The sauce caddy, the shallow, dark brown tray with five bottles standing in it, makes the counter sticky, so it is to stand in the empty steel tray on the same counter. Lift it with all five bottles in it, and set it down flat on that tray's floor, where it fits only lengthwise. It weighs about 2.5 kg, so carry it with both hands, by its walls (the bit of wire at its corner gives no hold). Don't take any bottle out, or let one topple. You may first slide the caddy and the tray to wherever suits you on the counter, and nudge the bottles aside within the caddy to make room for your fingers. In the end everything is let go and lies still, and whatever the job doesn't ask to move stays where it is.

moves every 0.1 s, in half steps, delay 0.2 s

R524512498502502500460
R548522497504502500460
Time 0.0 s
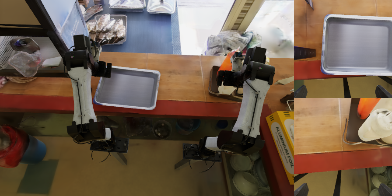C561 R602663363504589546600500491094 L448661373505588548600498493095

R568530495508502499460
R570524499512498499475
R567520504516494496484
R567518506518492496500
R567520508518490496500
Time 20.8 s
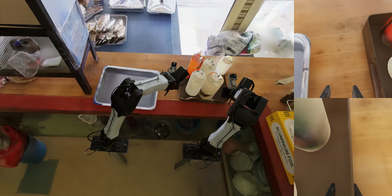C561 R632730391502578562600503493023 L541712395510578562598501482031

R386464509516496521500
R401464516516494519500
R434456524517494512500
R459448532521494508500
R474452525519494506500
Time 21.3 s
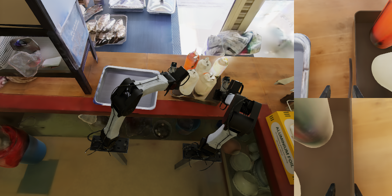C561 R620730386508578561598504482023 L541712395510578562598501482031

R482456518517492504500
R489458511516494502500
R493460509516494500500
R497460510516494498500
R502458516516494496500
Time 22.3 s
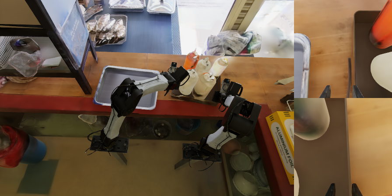C561 R620731382509580559597505478023 L541712395510578562598501482031

R504460516515494492500
R504460516513494493500
R504460516514494495500
R504460516514494495500
R502462516514494495500
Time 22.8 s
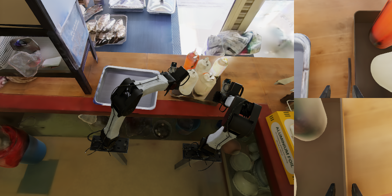C561 R621731382510579560597505477023 L541712395510578562598501482031

R498468522514494495500
R498476522512494497500
R500482520510496497500
R502484518508498499500
R504486516506500499500
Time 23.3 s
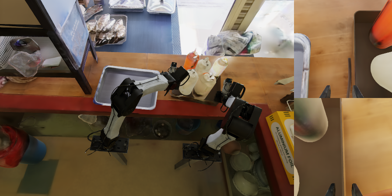C561 R622728381510578562598504479023 L541712395510578562598501482031

R503490512
R505490510
R503492508
R503494506
hold
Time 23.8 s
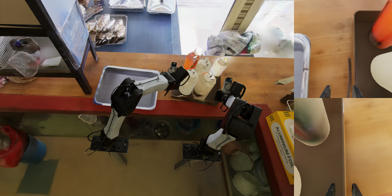C561 R622727383510576564598504480023 L541712395510578562598501482031

hold
hold
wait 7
R500506502 L512510523
R501508506 L527520546498502498500
R501512510498498500500 L536532565496502498500
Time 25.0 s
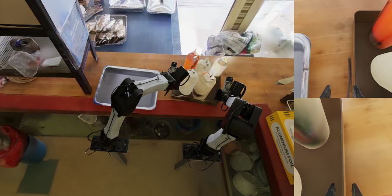C561 R622726384510576565598504479023 L541712395510578562598501482031

R503518512 L535540569492504499500
R503520514496496500500 L527544570492504499500
R504520516496496500500 L524544566492504499500
R501514512 L522532540492506499500
R501514510 L519540528492508499500
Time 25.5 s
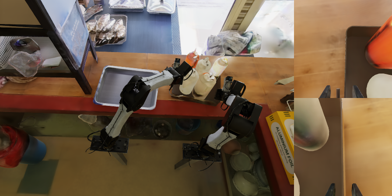C561 R622727385510576564598505480023 L549716407510578562599500483031

R501514508496496498500 L514542521492508499500
R501514510496496498500 L517546527494508499500
R501514508 L516538519496508496500
R498516502 L515536515496506496500
R500516500 L515526515498506496500
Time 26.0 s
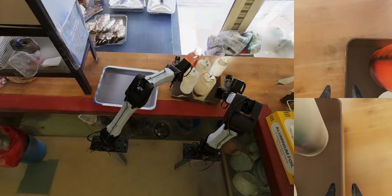C561 R623728388509577564598505480023 L550723416510579560599500484031

R500516500 L516524519499506494500
R500514500 L516524517497506494500
R500514500 L515524515497506494500
R500514502498496498500 L516520517499504494500
R502514502 L513522515499504494500
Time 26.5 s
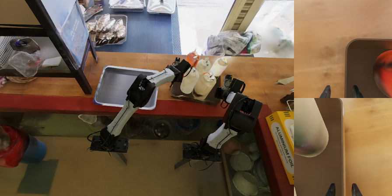C561 R623728388509577563598505481023 L551728418510580559598501483031

R502510502 L513520515499504494500
R502504502 L513516513499504494500
R502502504 L513512509499504494500
R502504502 L511510505499504494500
R502504502 L511510505497504494500
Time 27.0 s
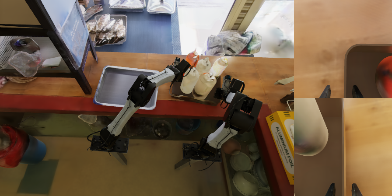C561 R623730388508578562598505481023 L552730420510580559598501483031

L511512505497504494500
L511510505497504494500
L510508503
L508506501
L506504501
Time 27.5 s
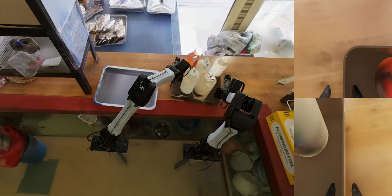C561 R623730389508577563598504482023 L552731421511580559598499482031

L506504501
L504504502
L504504502
L502504500
L502504500
L500504498
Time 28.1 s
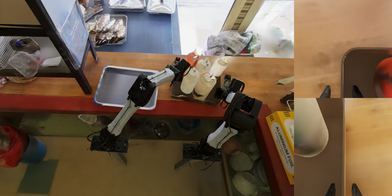C561 R623730389508577563598504483023 L553731421513580558598499481031

L500504498
R500500498498500500477 L500504498500500502469
R500500498498500500477 L500504498500500502469
R500502498498500500493 L494508497498500504488
R496502498 L497514492
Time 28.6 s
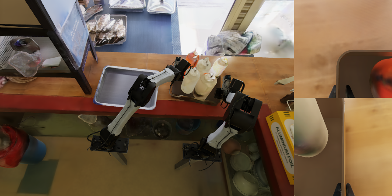C561 R623730389508577563598504483008 L554730421514580559598497480013

R496502498 L497514492
R498502498 L497514492
R494472497500500502499 L493480487500502502498
R489442495502500502498 L488446481
R485414491506500499499 L482418478504500500498
R479388488510498499498 L478390476506500499498
R482390498514498499498 L480392480506500499498
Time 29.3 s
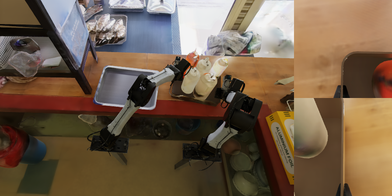C561 R624730389509578562598503482002 L553730422513579560598498481003

R488396517522494498498 L483394494512496497498
R494402537530492495498 L485396508518494496498
R494402545532492495498 L485396512520492496498
R494402547532492495498 L485396512520492496498
R494402547532492495498 L485396512520492496498
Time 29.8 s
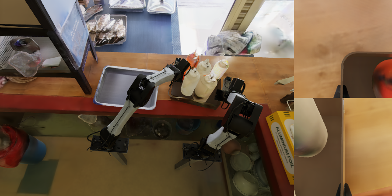C561 R622728381509584554598504478002 L552729417514583554597499477003

R496404547534492495498 L487398513520492496498
R499408550535492493498 L492400519522492494498
R503410556537492492498 L497402526523494492498
R508414562537492490498 L499406532525494492498
R510420563537492490498 L503414534525494492498
